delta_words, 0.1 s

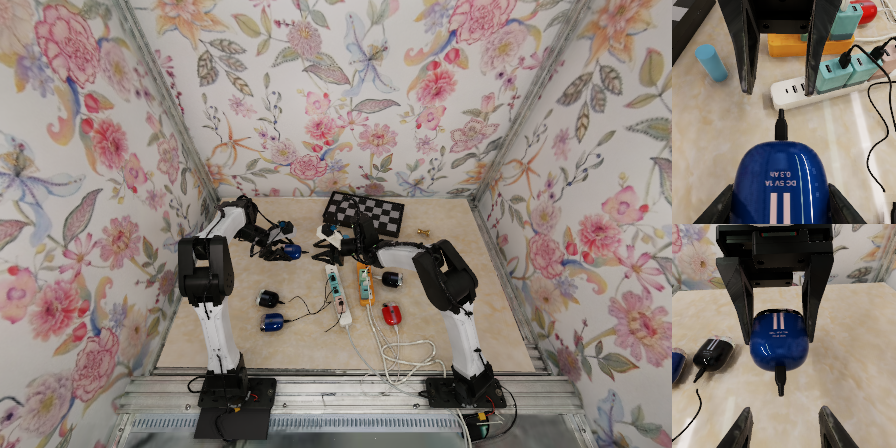R -71 765 525, -95 30 7, 8 3 100, 44. L -159 766 526, 75 66 -3, -3 -1 -100, 57. Camera 890, -1 77 64, 100 1 0

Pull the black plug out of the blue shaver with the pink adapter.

R left 2 near 2 tipnear 1 ccw 1 close 1 L right 1 up 3 near 1 tipright 1 close 10
